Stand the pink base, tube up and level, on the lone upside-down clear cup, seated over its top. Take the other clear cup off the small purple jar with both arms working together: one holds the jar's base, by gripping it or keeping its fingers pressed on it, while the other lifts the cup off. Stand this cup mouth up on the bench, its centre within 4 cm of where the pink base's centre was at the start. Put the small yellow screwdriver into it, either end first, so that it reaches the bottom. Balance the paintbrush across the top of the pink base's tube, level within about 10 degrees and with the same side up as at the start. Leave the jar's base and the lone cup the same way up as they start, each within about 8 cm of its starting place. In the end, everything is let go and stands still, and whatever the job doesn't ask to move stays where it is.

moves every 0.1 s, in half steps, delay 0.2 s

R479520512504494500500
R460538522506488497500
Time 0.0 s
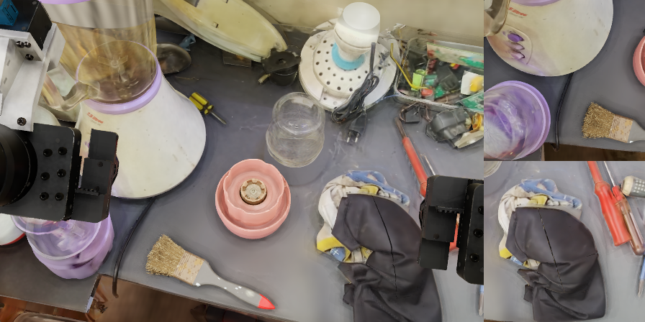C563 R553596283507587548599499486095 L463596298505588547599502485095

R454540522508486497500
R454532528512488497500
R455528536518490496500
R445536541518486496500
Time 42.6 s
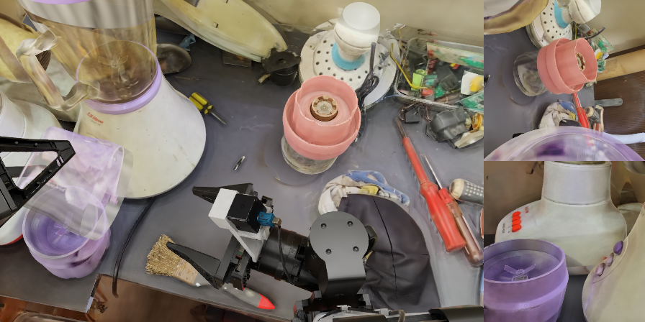C563 R486636299407503538538500593070 L460601301569540561556418490080

R535432511500492502490 L524484522498494472500
R525420514505488508490 L520482526500494472500
R519414512507488511490 L520484526500492472500
R515410511505488514490 L516482527500494476500
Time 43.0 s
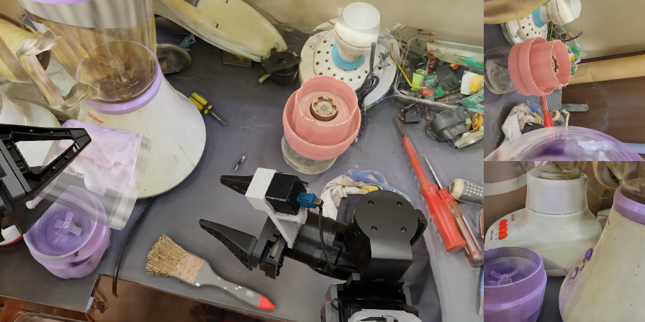C563 R494628301408504539539501592055 L465601303573532561542409499080

R509410507505488512490 L512478527504494480500
R504416506505488510490 L506474526507494483500
R504424504503490508493 L504478522507496487500
R504434502504492506500 L504476518509496491500
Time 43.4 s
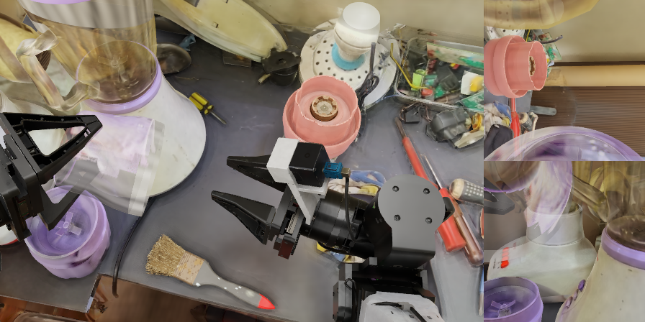C563 R497618304407498537537503593040 L468602306575525561527404506080

R504446500504494504500 L501476516512498497500
R502450498504494504500 L503482512510498499500
R502452498504494502500 L503482512512498501500
R504450498504496502500 L503486512512498501500
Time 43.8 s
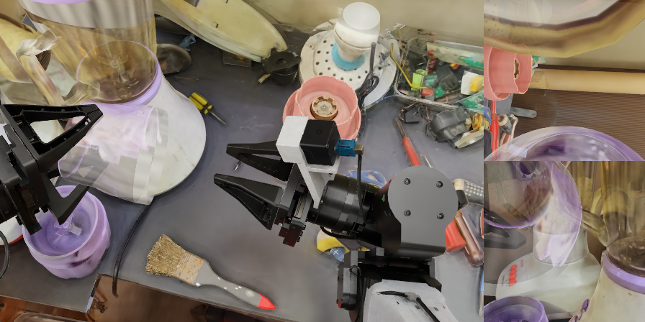C563 R497613305406495534534507594036 L469601308576520562519402509080

R504450500504496500500 L503488510510496501500
R504450498 L501484510512496501500
R502454498504496500500 L501482510512496503500
R502464498 L499482508514498505500
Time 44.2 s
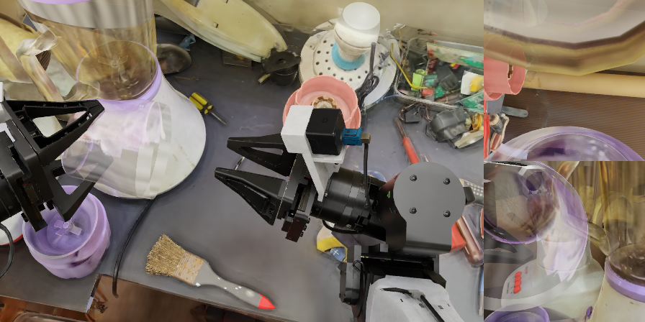C563 R498609306406495533532509594036 L470601309576518562514402512080

R502472498 L499482506515498507500
R502474498 L499484506515498509500
R502474498506498497500 L498486504515498509500
R502474498506498497500 L498486504515498509500
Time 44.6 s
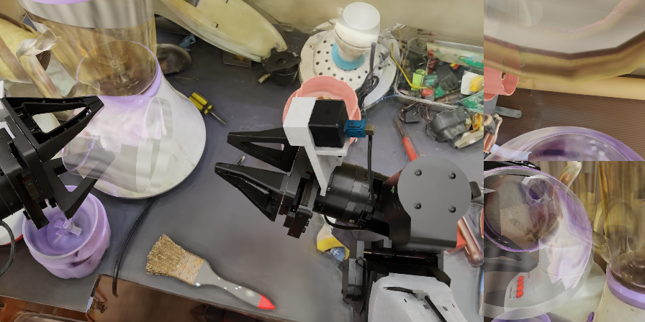C563 R498607306406494533532510594036 L470601309577517562512401512080

R502476496506498499500 L498488504513498509500
R500484496506498499500 L498490504511498507500
R500494498 L498496504506498505500
L496500504504498504500
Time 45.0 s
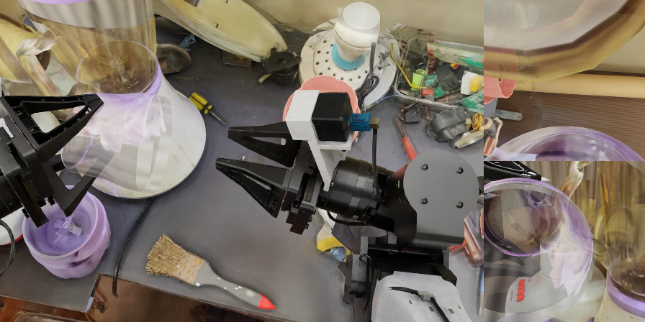C563 R498605306405494532531509595036 L470599309576516562514401509080

L496502504
L496504502
L498504502
L498504502
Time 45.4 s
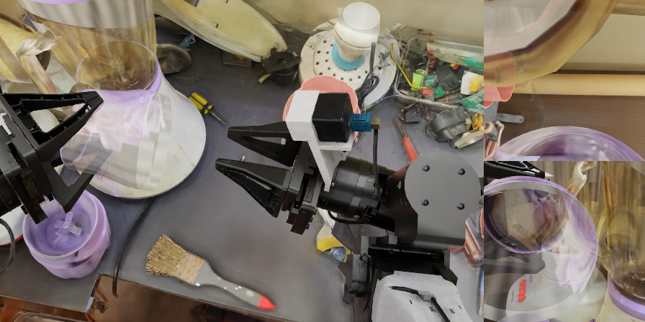C563 R498604305405494531531508595036 L470598310576515563516401505080

L498504502
hold
hold
hold
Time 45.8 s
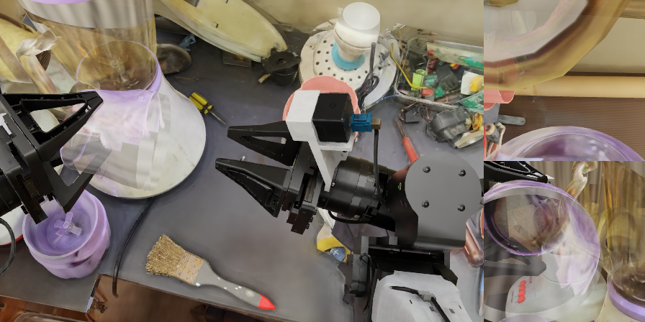C563 R498604305405494531531507595036 L470599310576516563516401505080

hold
R478496522498500504500
R459488540497500510500
R458490544495502510500
R453494540493502511500
R459494536495506510500
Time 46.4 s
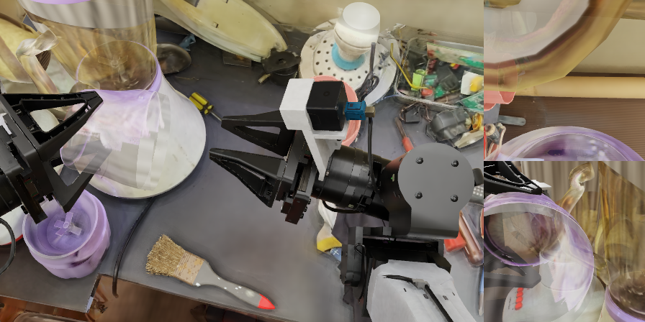C563 R495602308405492530529507595036 L470599310576516564516401505080

R459492536497506508500
R463498531495506508500
R474502526495506506500
R478506524494506504500
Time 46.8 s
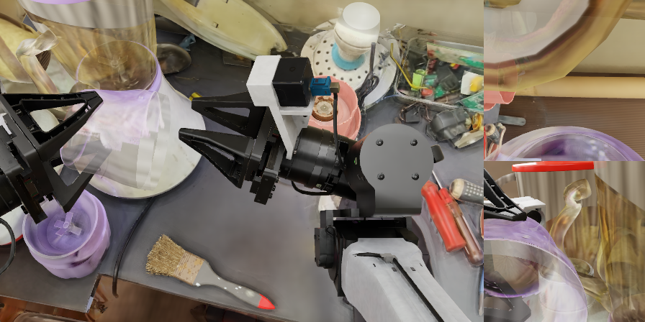C563 R488600312405489529528509596036 L470599310576516564516401505080

R480506522494506503500
R478506520494506503500
R477510518494506503500
R481512516496506500500
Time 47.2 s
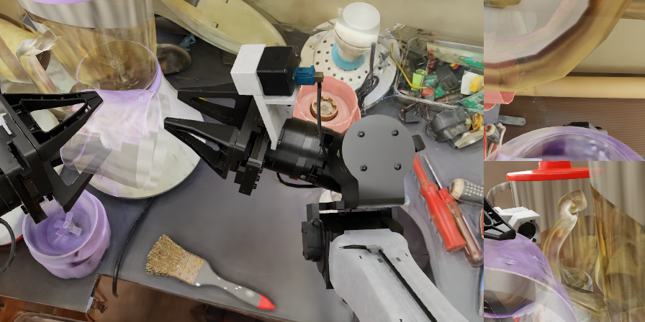C563 R485599314405488529528510595036 L470599310576516564516401505080

R483512515496504500500
R485512517
R487512515
R489514513
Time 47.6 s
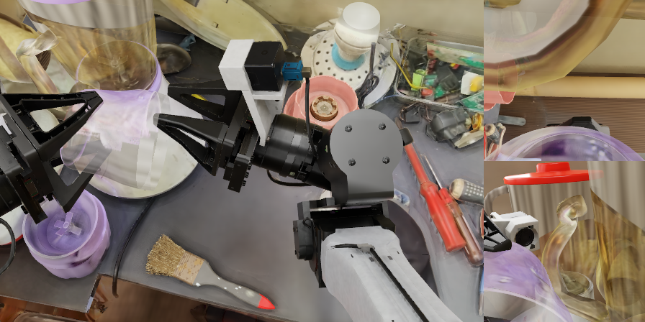C563 R483598315405487530529511595036 L470599310576516564516401505080

R491516511496504500464
R491514511496504500464
R493514511498504500485
R493514511490504503492
